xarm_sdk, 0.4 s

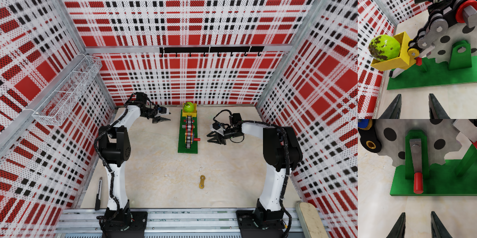R 399 -127 79, 5 88 -47, 100 -7 -3, 32. L 496 117 174, 15 -88 -44, -90 6 -42, 35. Camera -50 52 806, 64 0 -77, -1 -100 -1
right.set_servo_cartesian([399.2, -127.5, 79.4, -176.9, -61.8, 83.2])
right.set_gripper_position(292)
left.set_servo_cartesian([496.1, 117.4, 173.9, -136.3, -52.1, -130.7])
left.set_gripper_position(322)

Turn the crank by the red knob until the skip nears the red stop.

right.set_servo_cartesian([398.2, -127.5, 88.5, -178.2, -61.8, 84.9])
right.set_gripper_position(296)
left.set_servo_cartesian([496.1, 117.4, 173.9, -136.4, -52.2, -130.6])
left.set_gripper_position(324)
